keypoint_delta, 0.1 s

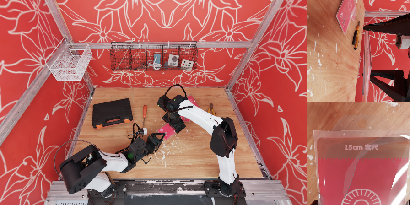R 111 757 441, 8 99 9, 64 2 -77, 85. L 39 756 366, 74 22 63, 19 -97 12, 60. Camera 875, -1 77 64, 100 1 0

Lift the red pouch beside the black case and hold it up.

R500500500507500491493500508 L508493506498497501503489505
